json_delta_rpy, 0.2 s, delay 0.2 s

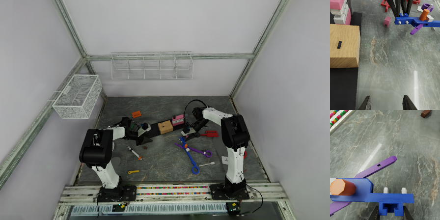R 301 -89 71, -37 62 -69, 86 51 -1, 26. L 303 141 74, 9 -87 -48, -97 -20 17, 39. Camera -114 58 871, 64 -2 -77, -2 -100 1

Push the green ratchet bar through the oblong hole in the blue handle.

{"right": {"grip": 0.15}, "left": {"position": {"x": 1.9, "y": 19.3, "z": -2.6}, "rotation": {"roll": 1.8, "pitch": 0.4, "yaw": 5.3}, "grip": 0.43}}
